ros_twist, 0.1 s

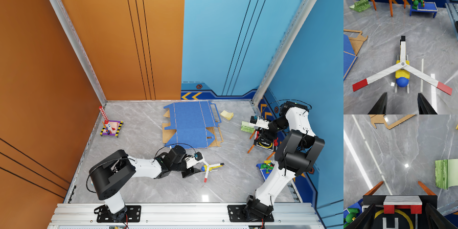R 353 -427 122, 13 31 -94, 91 -41 -1, 74. L 199 -76 66, 14 -83 -54, -98 -18 1, 43. Camera -135 49 875, 65 1 -76, 0 -100 -1

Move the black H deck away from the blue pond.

right_twist: {linear: {x: 0.000, y: 0.000, z: 0.000}, angular: {x: 0.00, y: 0.00, z: 0.00}}
right_gripper: {position: 0.073}
left_twist: {linear: {x: 0.000, y: -0.004, z: 0.002}, angular: {x: 0.00, y: 0.00, z: 0.00}}
left_gripper: {position: 0.044}
